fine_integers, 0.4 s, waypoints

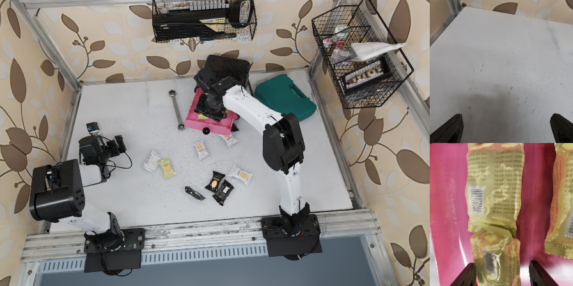R 410 -41 155, 34 22 -91, -31 -89 -33, 51. L 373 357 70, 85 6 -52, 14 -98 11, 90. Camera -193 -37 969, 50 -3 -87, -8 -100 -1
41015,-4093,15505,-27673,5339,-4338,5095,37279,35702,6971,27013,2734,15308,8980

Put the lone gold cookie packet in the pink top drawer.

40362,-4019,21041,-27675,4967,-4303,4983,37291,35703,6994,27007,2733,15318,8980
